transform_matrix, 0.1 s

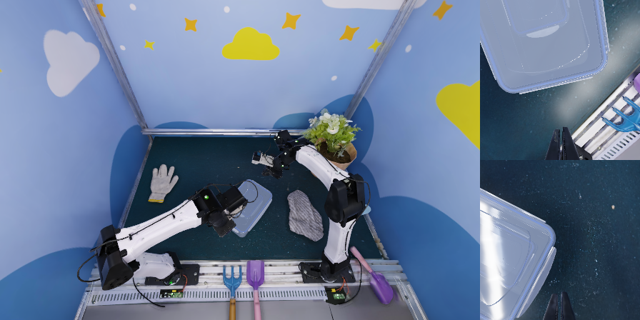R 382 -74 145, 8 49 -87, 98 -18 -1, 0. L 142 104 153, 17 -14 -98, -79 -61 -5, 0. Camera -136 69 885, 63 -3 -78, -2 -100 3
right matrix: 0.162 0.983 0.083 0.382 0.852 -0.182 0.491 -0.074 0.497 -0.009 -0.867 0.145; gripper: 0.000
left matrix: 0.583 -0.794 0.169 0.142 -0.784 -0.605 -0.137 0.104 0.211 -0.052 -0.976 0.153; gripper: 0.000

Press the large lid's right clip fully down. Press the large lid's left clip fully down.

left matrix: 0.584 -0.795 0.164 0.142 -0.787 -0.604 -0.126 0.105 0.200 -0.056 -0.978 0.151
